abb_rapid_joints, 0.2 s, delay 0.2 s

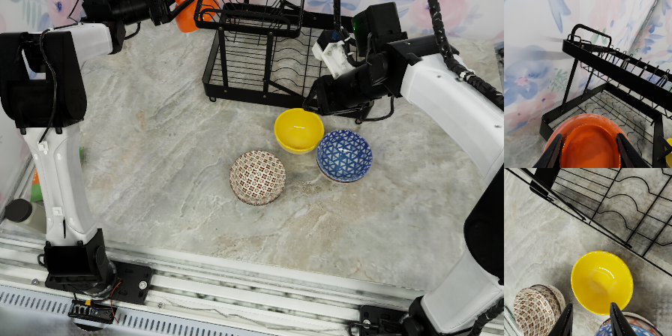R joints 24 106 89 -47 -23 0, 381 -65 151, 20 51 -83, 52 -78 -36, 35. L joints 10 137 100 32 66 -14, 604 254 189, 56 -83 -4, -78 -54 32, 49. Camera -39 -8 718, 42 7 -91, 16 -99 0
T_ROB_R: MoveAbsJ [23.5,106.3,88.6,-46.6,-22.8,0.0], vmax, fine, tool0;
T_ROB_R: g_MoveTo 35.5;
T_ROB_L: MoveAbsJ [10.5,136.6,99.7,31.5,65.9,-13.7], vmax, fine, tool0;
T_ROB_L: g_MoveTo 49.3;

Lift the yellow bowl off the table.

T_ROB_R: MoveAbsJ [22.7,117.7,104.3,-65.8,-17.6,-4.7], vmax, fine, tool0;
T_ROB_R: g_MoveTo 35.7;
T_ROB_L: MoveAbsJ [9.1,148.4,122.2,14.0,66.7,-0.5], vmax, fine, tool0;
T_ROB_L: g_MoveTo 7.6;
